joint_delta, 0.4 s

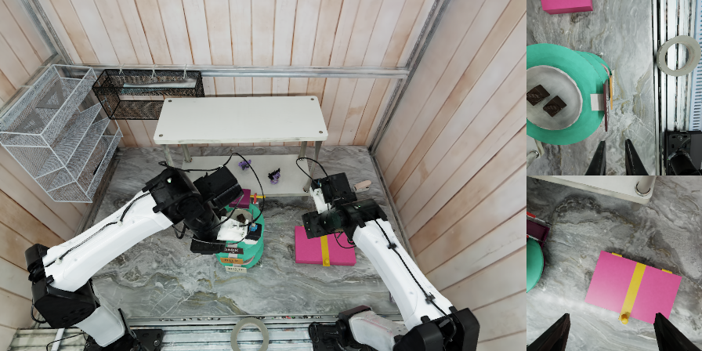R joints 15 67 60 -56 1 0, 268 -237 185, 42 10 -90, 24 -97 0, 77. L joints -55 96 107 -90 5 41, 172 31 261, 4 -20 -98, -99 11 -6, 16. Camera -118 -57 882, 63 -2 -78, -2 -100 1

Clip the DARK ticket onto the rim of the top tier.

R500500500500500500501 L506349357487505511501
